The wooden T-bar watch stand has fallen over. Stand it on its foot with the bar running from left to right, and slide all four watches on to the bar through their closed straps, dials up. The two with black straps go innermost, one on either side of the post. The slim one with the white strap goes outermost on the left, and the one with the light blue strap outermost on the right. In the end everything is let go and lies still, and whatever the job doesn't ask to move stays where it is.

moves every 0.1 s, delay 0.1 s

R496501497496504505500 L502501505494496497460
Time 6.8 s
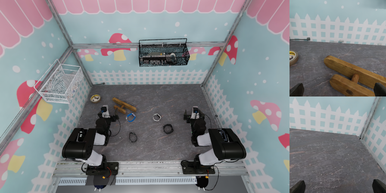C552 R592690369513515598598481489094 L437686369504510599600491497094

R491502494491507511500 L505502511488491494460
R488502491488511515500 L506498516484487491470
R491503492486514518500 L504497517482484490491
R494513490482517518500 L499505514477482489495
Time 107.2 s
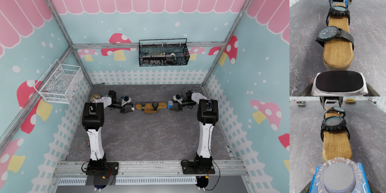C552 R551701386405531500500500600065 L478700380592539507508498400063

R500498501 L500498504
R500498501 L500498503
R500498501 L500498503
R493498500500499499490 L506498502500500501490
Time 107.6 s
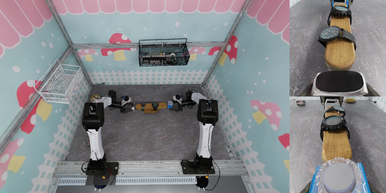C552 R551702386405531500500499600065 L478700381592539508509498400063

R487497500500498500490 L512498502
R481498499500497500490 L517498502500501502490
R478499498499496500490 L519497502
R479499499499496500490 L518497503501501502490
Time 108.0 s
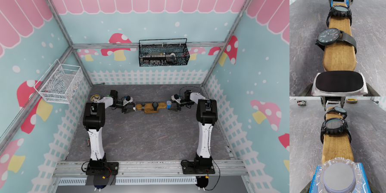C552 R547701386405532498498500600065 L481701381591540506508497400063

R480499500500497500490 L517496504
R481499501500497500490 L516498503501501501490
R482499502 L515499503
R487498502501498500490 L511499503
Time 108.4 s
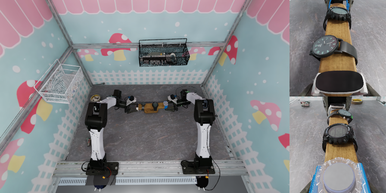C552 R540701384405532494494501600065 L487701381591542505507496400063

R489499503 L507499503
R491499503501498500490 L503500503
R490499503 L500500503
R490499502 L500500502
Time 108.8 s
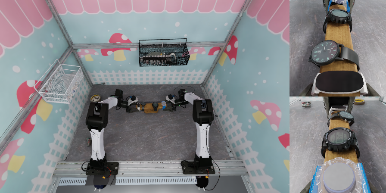C552 R537701384406532492492501600065 L489701381591542505507497400063

R492502502
R494505502501499500490
R496506502
R497506501
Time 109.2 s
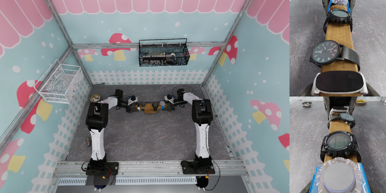C552 R535701384406532491491501600065 L489701381591542505507497400063

R497506501
R498506501
R498506500
R499506500
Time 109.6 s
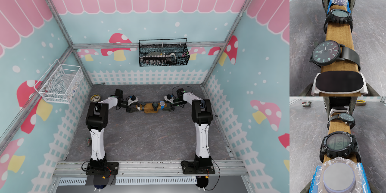C552 R534701384406532491491500600065 L489701381591542505507497400063

R499506500
R499506500
R499506500
R499505500
R500505500
R500505500
R500505500
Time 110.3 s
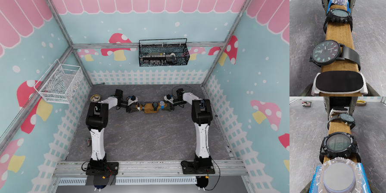C552 R534701385406532491490499600065 L489701381591542505507497400063

R500504500
R500502500
hold
hold
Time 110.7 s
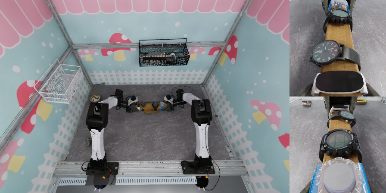C552 R534703384406532491490500600065 L489701381591542505507497400063

hold
R500500500499500500520 L500499501500500501519
R500499500499500500520 L500499501500500501520
R500499500500500500515 L500499500500500501515
L500501498
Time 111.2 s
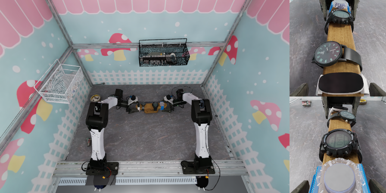C552 R534703384406532491490500600083 L489701382591542505507498400081

L500502498
L500501498
R509496501 L490496498
R518493502 L480491498
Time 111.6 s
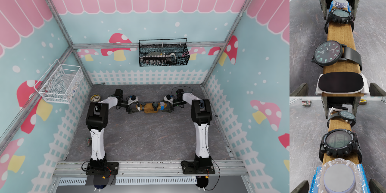C552 R534703384406532491490501600084 L489701382590543505507497400081

R529488503 L470483498
R536487502 L466478498
R531489499 L473480496
R529477495499501500500 L478468493500502498500
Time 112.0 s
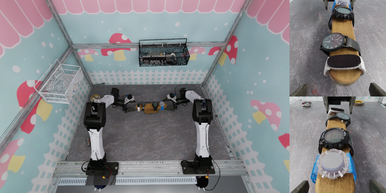C552 R541699387406532492492500600084 L481698383589545506508498400081

R528464494498502499500 L479454491500503497500
R520468494 L485458493501502497500
R513476495 L491470491500502496500
R506485494 L497483489498501496500
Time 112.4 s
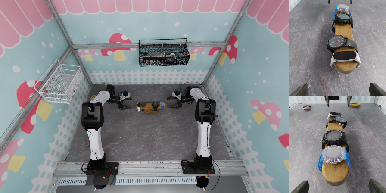C552 R549693388405532494494502600084 L475691383589545506507499400081

R503487495 L501484491499501496500
R502487497503500500500 L502484495501501496500
R502488498504500500500 L502484496502501496500
R501488498504500500500 L502484497502501496500
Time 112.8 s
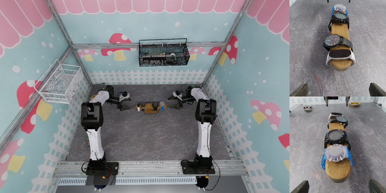C552 R549693387405532493494504600084 L474690381589545504506496400081

R501490498503500500500 L501486499502500497500
R500494498 L501489500
L500494501
R500504499
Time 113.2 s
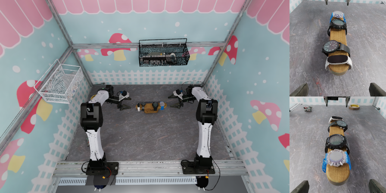C552 R549689386405532494494500600084 L475686381591542504506497400082

R500503500 L499502501
R500502500 L499503501
R500502501 L499503501
R500502501 L499503501
L499503501
L499503501
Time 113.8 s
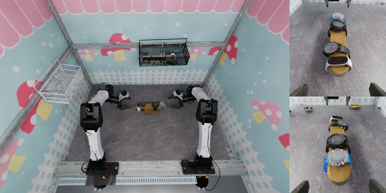C552 R549689386405532494494501600084 L475686381591542504506498400082

L499503501
L499502500
L499503500
L500502500
L500502500
L500502500
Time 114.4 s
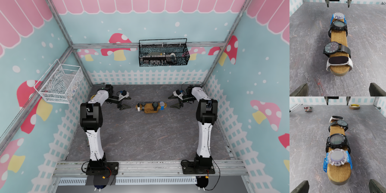C552 R549689386405532494494501600084 L475686381591542505506498400082

L500502500
L500502500
L500502500
L500502500
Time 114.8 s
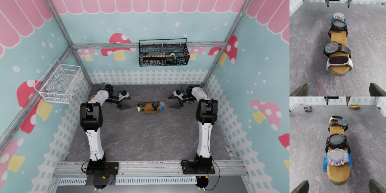C552 R549690386405532494494501600084 L475686381591542505506498400082

L500502500
L500502500
L500502500
L500502500
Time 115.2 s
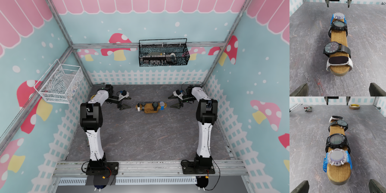C552 R549690386405532494494501600084 L475686381591542505506498400082

L500502500
hold
hold
hold
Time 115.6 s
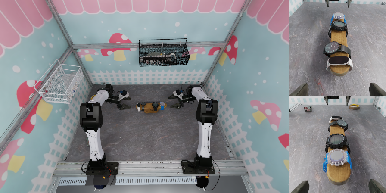C552 R549689386405532494494501600084 L475686381591542505506498400082

done
